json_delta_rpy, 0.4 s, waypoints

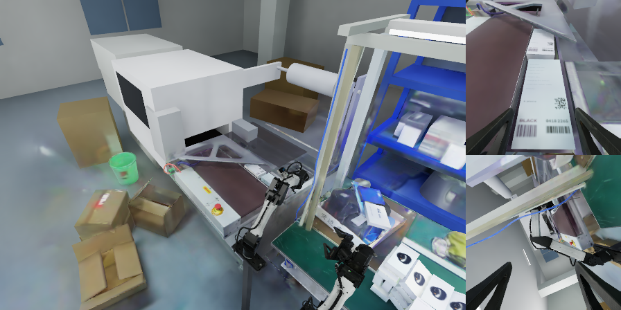R 210 -75 293, 45 88 -16, -43 6 -90, 94. L 492 444 103, 5 85 -52, 100 -5 1, 93. Camera -572 -286 1244, 53 61 -59, 75 -66 0

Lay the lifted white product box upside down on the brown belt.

{"right": {"position": {"x": -0.3, "y": 0.1, "z": -0.2}, "rotation": {"roll": 0.0, "pitch": 0.1, "yaw": 0.0}}, "left": {"position": {"x": -2.9, "y": -8.5, "z": 36.2}, "rotation": {"roll": -2.1, "pitch": 0.9, "yaw": -0.8}}}
